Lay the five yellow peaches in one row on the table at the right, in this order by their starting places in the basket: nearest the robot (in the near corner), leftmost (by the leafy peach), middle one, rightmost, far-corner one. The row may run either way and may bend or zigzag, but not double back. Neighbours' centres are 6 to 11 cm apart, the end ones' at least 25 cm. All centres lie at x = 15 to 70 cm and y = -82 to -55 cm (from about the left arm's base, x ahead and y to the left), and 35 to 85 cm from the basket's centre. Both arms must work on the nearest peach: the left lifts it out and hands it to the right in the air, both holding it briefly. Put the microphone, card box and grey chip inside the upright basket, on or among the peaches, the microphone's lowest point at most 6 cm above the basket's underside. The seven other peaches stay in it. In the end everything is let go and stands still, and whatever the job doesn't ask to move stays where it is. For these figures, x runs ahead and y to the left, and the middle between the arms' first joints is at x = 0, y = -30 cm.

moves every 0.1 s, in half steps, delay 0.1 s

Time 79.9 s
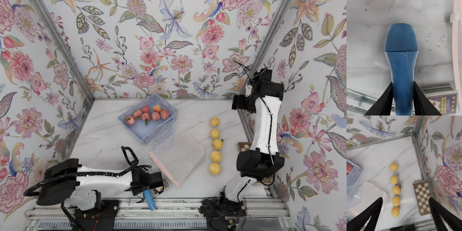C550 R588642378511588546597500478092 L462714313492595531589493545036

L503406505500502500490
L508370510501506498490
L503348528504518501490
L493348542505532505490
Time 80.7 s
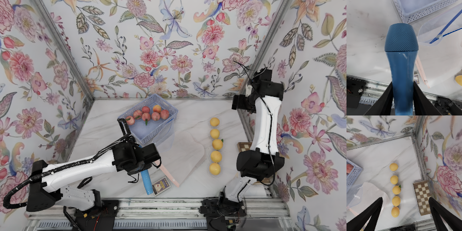C550 R588642378511588546597500478092 L464673328502593537596487526036

L518422614508582508490
L533442627509586506490
L544468640509590504490
L554480649511592499490
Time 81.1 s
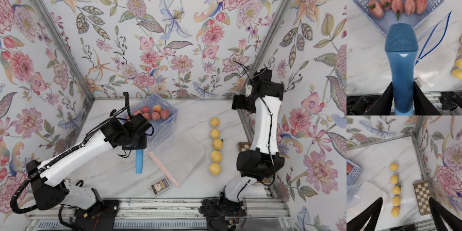C550 R588642378511588546597500478092 L463663348509592537600492496036

L560492656514592493490
L566498660517592490490
L568516658520592489490
L567526656520592487490
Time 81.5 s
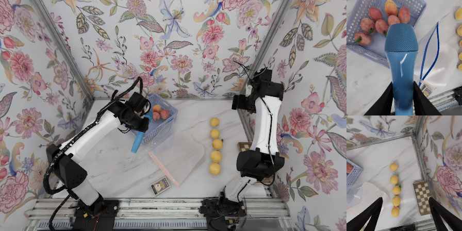C550 R588642378511588546597500478092 L466667373520593532592493462036

L563542645521588485490
L560550634521584483490
L556548608521574483490
L555540591521566483490
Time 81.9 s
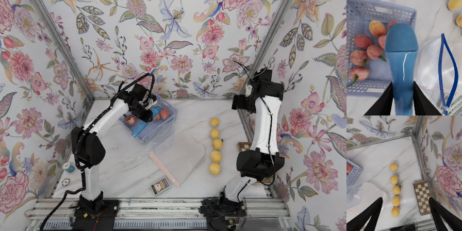C550 R588642378511588546597500478092 L469679394532592524574492433036

L549522565519554484490
L545510551519542484490
L537496532514530485490
L534488521512520485490
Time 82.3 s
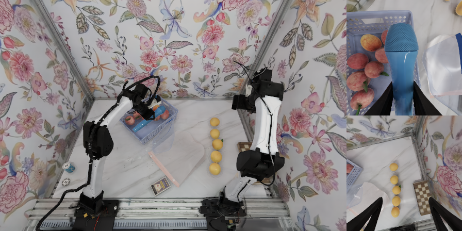C550 R588642378511588546597500478092 L471685400537590521560494420036

L530486518510514486490
L529486516510510486490
L527486515508510486490
L527486515508508486490
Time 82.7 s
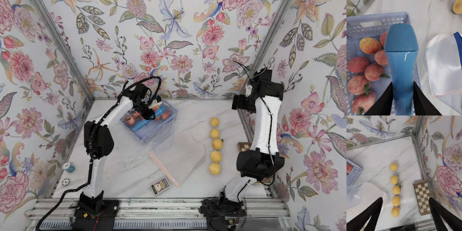C550 R588642378511588546597500478092 L472684401539590521558494419036

L523488514507508487490
L517492513506504491490
L510498509503502495490
L505500503
